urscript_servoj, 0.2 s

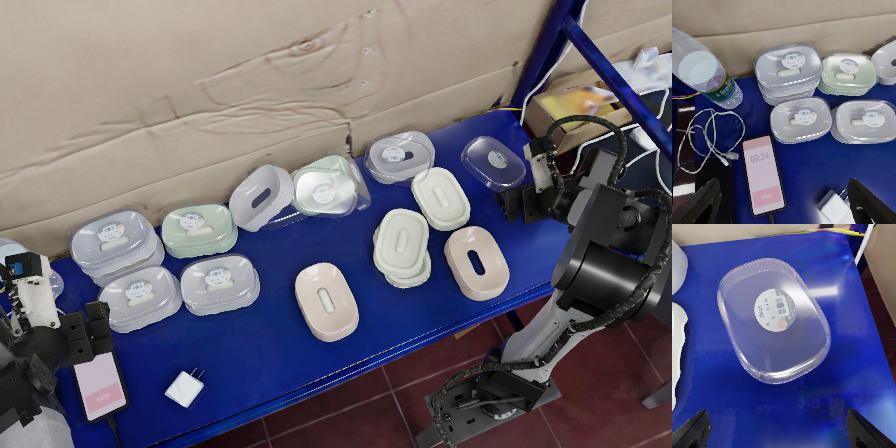R joints -50 100 46 -3 -30 -34, 308 -484 40, 68 -4 -73, -10 -99 -4, 92. L joints 19 64 60 -48 19 22, 297 297 224, 65 -11 -75, -16 -99 0, 91. Camera -41 45 922, 42 -17 -89, -38 -93 0
servoj([-0.8653, 1.7520, 0.8052, -0.0563, -0.5155, -0.5876]) # right
rq_move(2) # right
servoj([0.3393, 1.1174, 1.0428, -0.8374, 0.3232, 0.3888]) # left
rq_move(7) # left

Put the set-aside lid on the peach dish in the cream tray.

servoj([-0.8433, 1.6934, 0.8080, -0.0428, -0.5118, -0.5746]) # right
rq_move(0) # right
rq_move(9) # left
